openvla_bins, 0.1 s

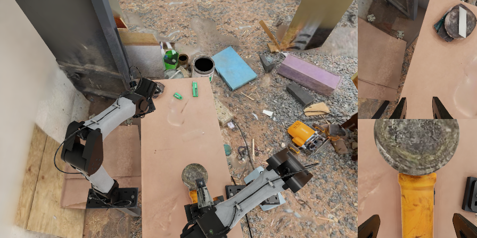R 87 313 809, -8 3 100, 97 -22 8, 91. L -164 -49 1004, -11 2 99, 92 -37 11, 33. Camera 967, -2 -49 -87

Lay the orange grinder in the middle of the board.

129 132 127 128 128 128 255 128 128 128 128 128 128 94
